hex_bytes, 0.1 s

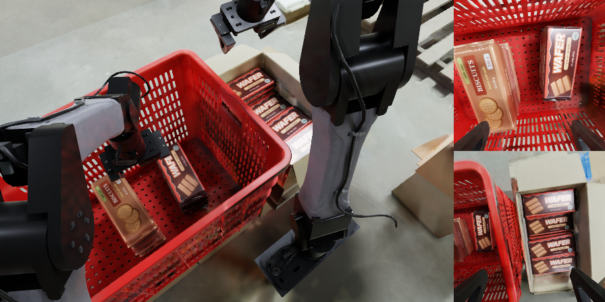R 34 428 526, -13 96 24, 87 -1 49, 91. L -207 615 319, -7 99 13, 87 0 49, 91. Camera 911, 0 87 50, 100 0 0

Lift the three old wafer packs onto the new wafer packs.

800800800800800800001805805800800800800000
